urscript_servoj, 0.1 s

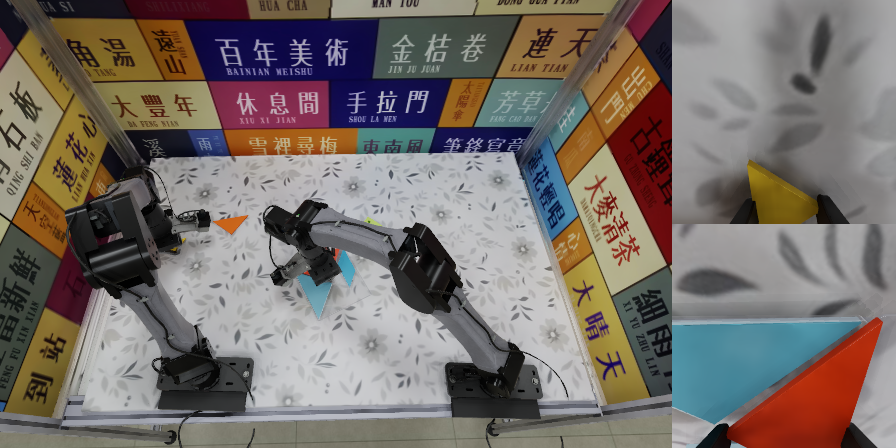R joints 60 139 119 -73 9 -59, 253 68 25, 10 -14 -99, 88 48 2, 65. L joints 24 110 70 -49 1 91, 309 453 14, 1 0 -100, -92 -39 -1, 34. Camera -141 35 906, 51 0 -86, 2 -100 1
servoj([1.0391, 2.4195, 2.0727, -1.2771, 0.1632, -1.0312]) # right
rq_move(73) # right
servoj([0.4244, 1.9237, 1.2302, -0.8513, 0.0189, 1.5901]) # left
rq_move(160) # left

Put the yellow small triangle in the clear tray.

servoj([1.0386, 2.4121, 2.0567, -1.2720, 0.1584, -1.0337]) # right
rq_move(90) # right
rq_move(176) # left
